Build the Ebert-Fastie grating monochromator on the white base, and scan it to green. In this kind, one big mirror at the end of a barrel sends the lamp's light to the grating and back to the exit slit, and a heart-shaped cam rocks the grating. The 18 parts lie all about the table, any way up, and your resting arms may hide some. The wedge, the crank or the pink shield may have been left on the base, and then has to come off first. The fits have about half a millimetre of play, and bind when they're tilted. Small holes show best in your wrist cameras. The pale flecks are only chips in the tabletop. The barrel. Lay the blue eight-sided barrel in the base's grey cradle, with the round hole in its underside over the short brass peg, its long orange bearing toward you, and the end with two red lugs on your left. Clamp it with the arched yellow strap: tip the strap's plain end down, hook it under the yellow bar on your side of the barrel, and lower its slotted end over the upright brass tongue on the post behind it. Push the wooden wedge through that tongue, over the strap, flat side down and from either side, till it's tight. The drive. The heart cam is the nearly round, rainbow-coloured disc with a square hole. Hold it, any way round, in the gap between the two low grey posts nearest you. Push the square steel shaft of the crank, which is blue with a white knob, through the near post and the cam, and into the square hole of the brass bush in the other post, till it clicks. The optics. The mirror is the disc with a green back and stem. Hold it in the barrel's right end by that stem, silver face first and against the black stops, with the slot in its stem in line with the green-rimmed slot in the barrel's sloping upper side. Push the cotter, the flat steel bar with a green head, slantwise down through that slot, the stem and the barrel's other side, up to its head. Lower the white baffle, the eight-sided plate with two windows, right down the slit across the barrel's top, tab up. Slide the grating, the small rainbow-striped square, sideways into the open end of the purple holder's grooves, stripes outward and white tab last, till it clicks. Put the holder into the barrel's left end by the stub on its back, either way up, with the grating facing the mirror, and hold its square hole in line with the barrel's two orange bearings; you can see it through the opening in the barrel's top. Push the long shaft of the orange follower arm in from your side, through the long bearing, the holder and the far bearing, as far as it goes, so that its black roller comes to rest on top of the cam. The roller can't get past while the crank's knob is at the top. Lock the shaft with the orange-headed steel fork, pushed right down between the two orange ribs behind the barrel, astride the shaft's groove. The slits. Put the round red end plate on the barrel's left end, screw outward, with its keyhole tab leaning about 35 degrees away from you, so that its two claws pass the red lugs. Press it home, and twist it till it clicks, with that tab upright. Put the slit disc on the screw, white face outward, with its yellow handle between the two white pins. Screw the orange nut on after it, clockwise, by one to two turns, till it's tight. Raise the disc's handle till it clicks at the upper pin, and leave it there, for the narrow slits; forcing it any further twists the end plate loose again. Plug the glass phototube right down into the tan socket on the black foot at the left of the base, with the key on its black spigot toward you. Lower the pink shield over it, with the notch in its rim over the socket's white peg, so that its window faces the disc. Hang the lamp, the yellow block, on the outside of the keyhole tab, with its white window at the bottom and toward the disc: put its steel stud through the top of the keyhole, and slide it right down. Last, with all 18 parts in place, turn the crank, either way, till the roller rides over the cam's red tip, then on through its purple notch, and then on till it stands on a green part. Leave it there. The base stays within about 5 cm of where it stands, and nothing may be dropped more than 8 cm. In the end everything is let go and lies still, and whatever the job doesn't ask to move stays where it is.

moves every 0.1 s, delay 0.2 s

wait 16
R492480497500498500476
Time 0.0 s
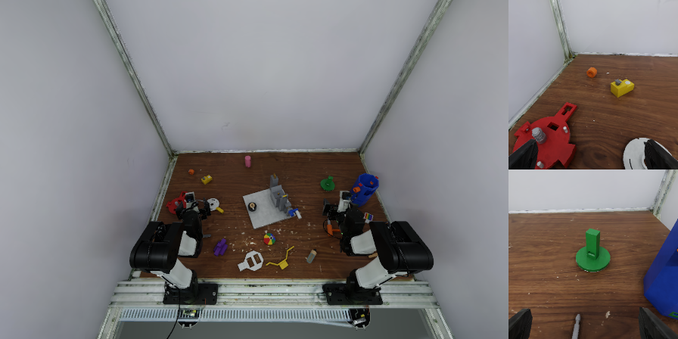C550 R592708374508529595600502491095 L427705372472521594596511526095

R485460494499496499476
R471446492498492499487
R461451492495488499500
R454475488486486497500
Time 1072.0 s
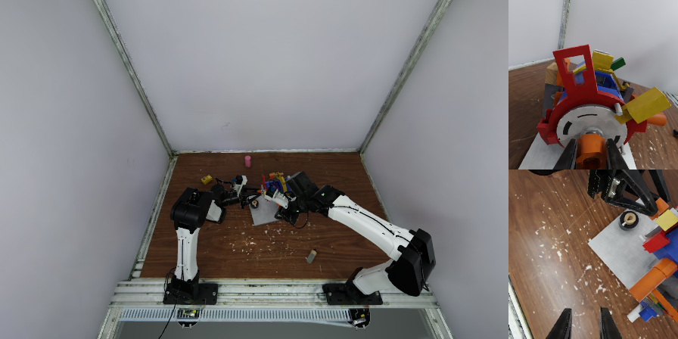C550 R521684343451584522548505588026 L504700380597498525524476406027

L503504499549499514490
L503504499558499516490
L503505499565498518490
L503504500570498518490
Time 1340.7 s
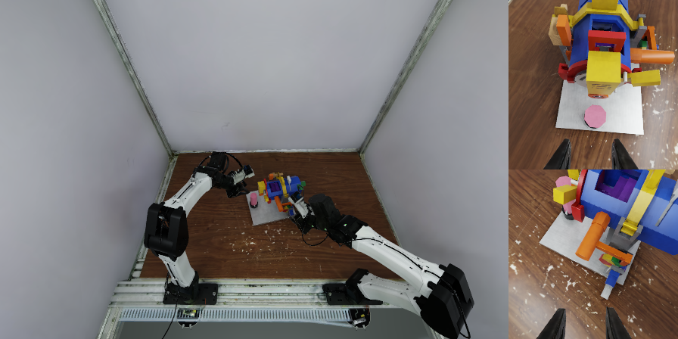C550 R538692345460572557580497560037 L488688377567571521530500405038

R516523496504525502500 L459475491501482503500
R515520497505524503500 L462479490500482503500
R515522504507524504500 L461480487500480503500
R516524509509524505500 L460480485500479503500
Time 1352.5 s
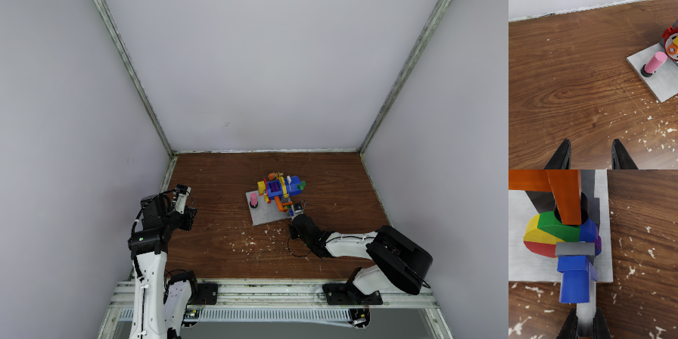C550 R542722354486566574598498520014 L440670342520566572596500474038

R482488502502498504500
R483487503503498504500
R484487503503499504500
R484486503503499504500
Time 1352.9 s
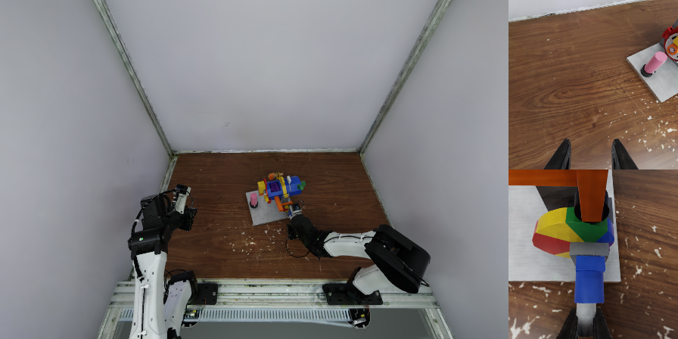C550 R540722353486567573598498520014 L440670342520566572596500474038

R485485504504499504500
R486484504504500504500
R486483505504500503500
R487482505504500503500
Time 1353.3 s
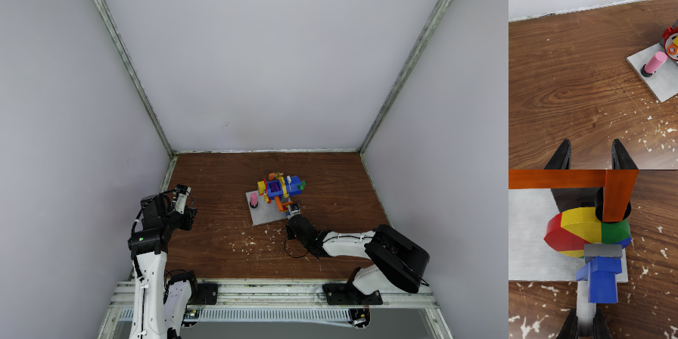C550 R538721353485567573598499521014 L440670342520566572596500474038

R488482505505500503500
R489482506505500503500
R489481506505501504500
R490480506505501504500
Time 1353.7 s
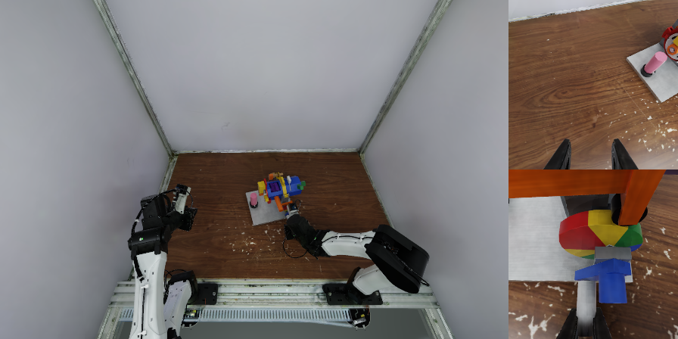C550 R537720353485567572598498521014 L440670342520566572596500474038

R490478506505501504500
R490477506505501504500
R491476506506501504500
R491475506506501504500
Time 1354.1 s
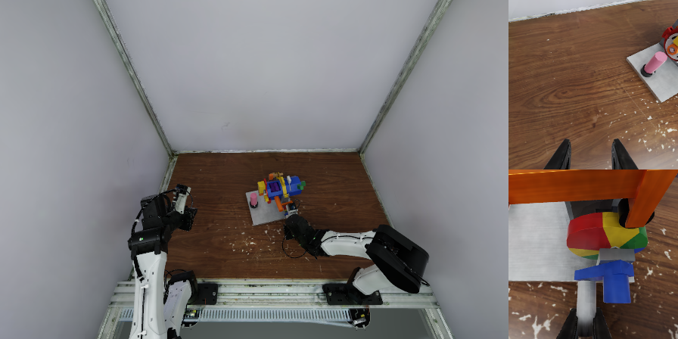C550 R536720352486568572598498521014 L440670342520566572596500474038

R492475506506501504500
R494475507506501504500
R495475507506502503500
R496474507506502503500
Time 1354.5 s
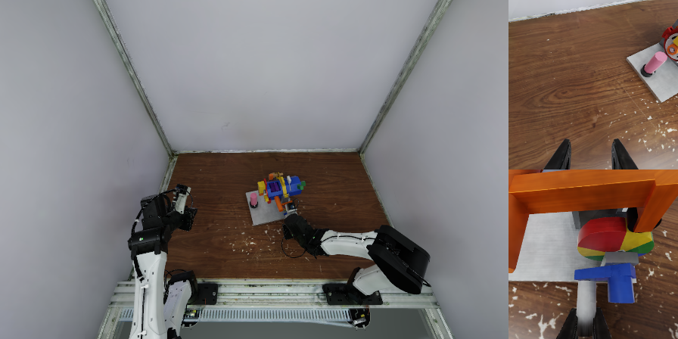C550 R535718352486568572598498521014 L440670342520566572596500474038

R497473507506502503500
R498473508507502503500
R500474508507503503500
R502475508506503502500
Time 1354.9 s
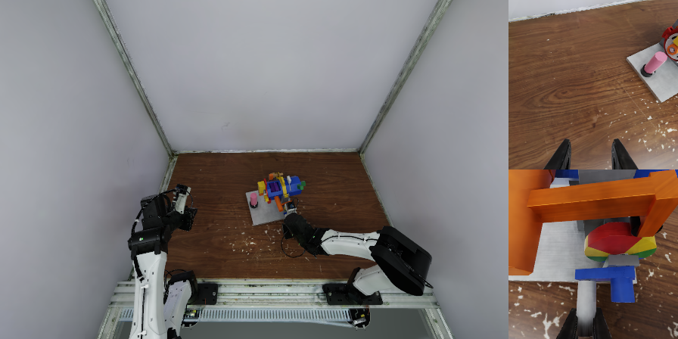C550 R535717352485568571598498522014 L440670342520566572596500474038

R503476508506503502500
R504477508506503501500
R504478508506503501500
R505479507505503500500
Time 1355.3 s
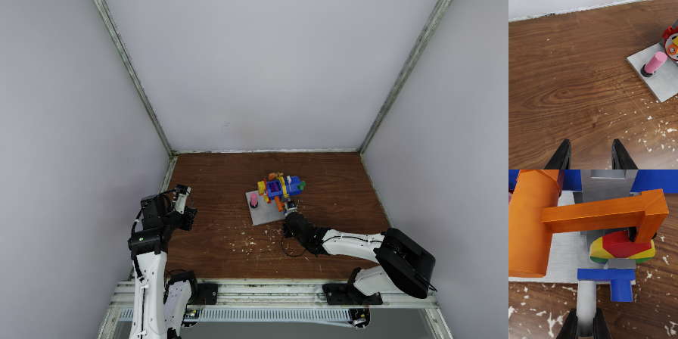C550 R534714352484568572598499522014 L440670342520566572596500474038

R506480507505503500500
R508481507505503500500
R508482507505503500500
R509483507505503499500
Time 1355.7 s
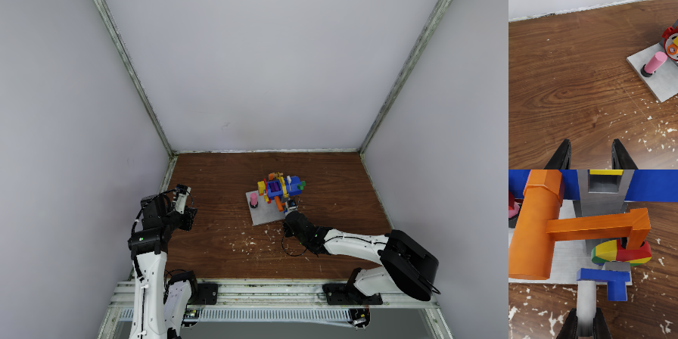C550 R535712352485567572598499522014 L440670342520566572596500474038

R510484507504503499500
R511485507504503499500
R512485507504503499500
R513486507503503499500
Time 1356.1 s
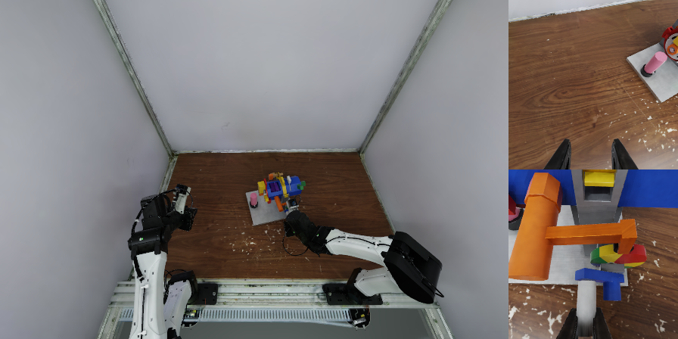C550 R536711352485567573598499522014 L440670342520566572596500474038

R513488507503503498500
R514489507503503498500
R515490507503503498500
R516490507503503497500
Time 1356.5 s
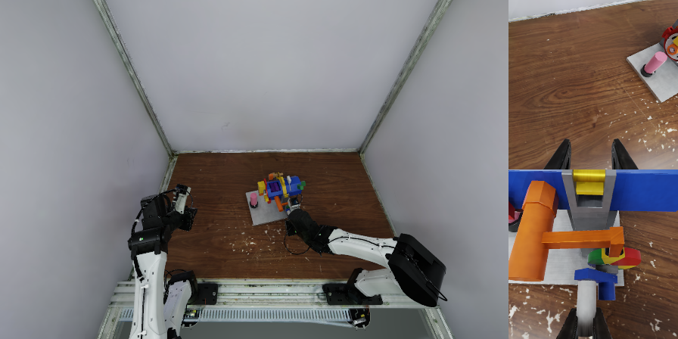C550 R537709353484567572597499522014 L440670342520566572596500474038

R517491507503504497500
R517493506503504497500
R518495506503504497500
R518496506503504497500
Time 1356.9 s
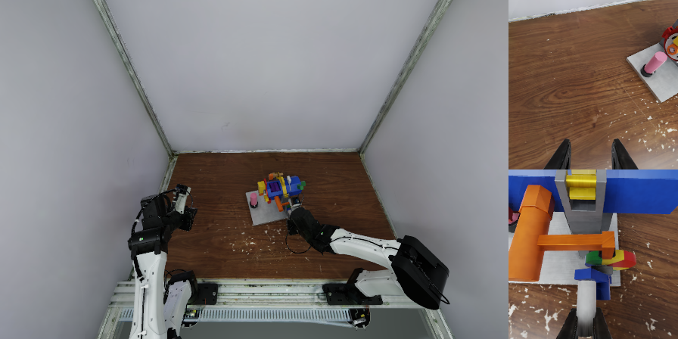C550 R538708353483568572597500523014 L440670342520566572596500474038

R518497506503504496500
R519498505503504496500
R520499505503504496500
R521501505503504496500
